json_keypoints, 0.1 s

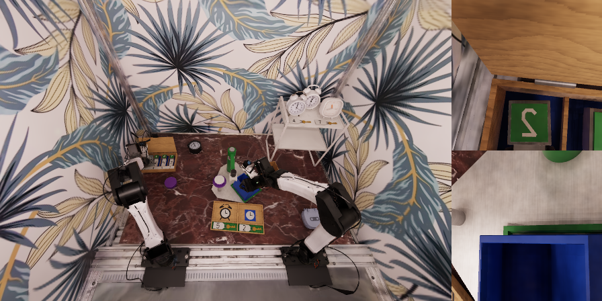R 318 -61 70, 25 52 -82, 54 -78 -33, 52. L 498 512 26, 60 15 -78, 18 -98 -5, 20. Camera -94 68 887, 62 -3 -79, -1 -100 3
{"right": {"points": [288.8, -123.0, 168.2, 299.1, -33.2, 81.5, 337.7, -89.0, 58.0]}, "left": {"points": [426.1, 494.5, 119.9, 502.1, 492.7, 24.9, 494.9, 532.0, 26.8]}}

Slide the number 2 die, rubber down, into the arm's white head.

{"right": {"points": [288.0, -122.8, 167.9, 292.1, -25.6, 83.8, 342.2, -97.7, 54.0]}, "left": {"points": [432.5, 495.5, 128.6, 506.2, 501.5, 33.3, 501.8, 525.4, 34.6]}}
